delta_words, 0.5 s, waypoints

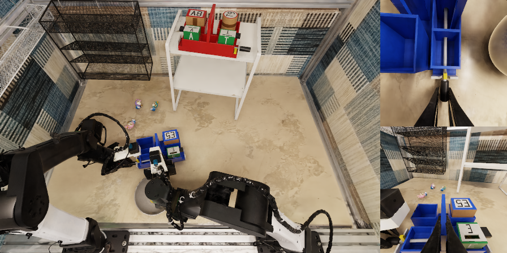R -122 646 287, -19 7 98, 98 0 19, 8. L -245 717 266, 50 87 6, 21 -5 -98, 13. Camera 744, -1 86 52, 100 1 0

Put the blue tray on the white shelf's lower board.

R right 0 close 8 L right 12 up 1 near 8 tipnear 17 tipright 6 close 13
